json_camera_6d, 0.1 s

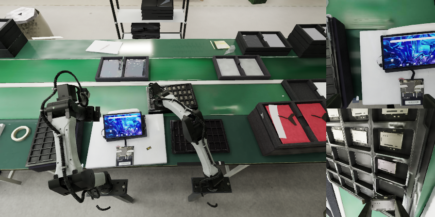R -30 -33 1120, -9 8 99, 10 99 -8, 28. L -354 32 795, -3 12 99, 100 -1 4, 94. Camera 990, 1 -55 -83
{"right": {"position": [-0.030, -0.033, 1.120], "rotation": [0.991, -0.091, 0.093, 0.098, 0.992, -0.076], "gripper": 0.028}, "left": {"position": [-0.354, 0.032, 0.795], "rotation": [-0.014, -0.993, 0.120, 0.999, -0.010, 0.036], "gripper": 0.094}}

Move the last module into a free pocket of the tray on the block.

{"right": {"position": [-0.036, -0.037, 1.125], "rotation": [0.992, -0.095, 0.088, 0.100, 0.994, -0.051], "gripper": 0.023}, "left": {"position": [-0.354, 0.032, 0.795], "rotation": [-0.014, -0.993, 0.120, 0.999, -0.010, 0.035], "gripper": 0.094}}
